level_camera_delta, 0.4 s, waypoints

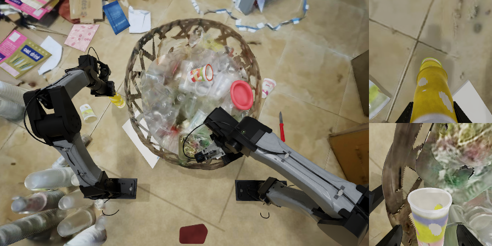R 132 651 74, -4 100 -3, -42 1 91, 63. L -381 815 370, 1 99 16, 100 -1 -2, 42. Camera 964, -1 97 25, 100 1 0

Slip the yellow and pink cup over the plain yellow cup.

R500500500500500500499 L502520487496500499498
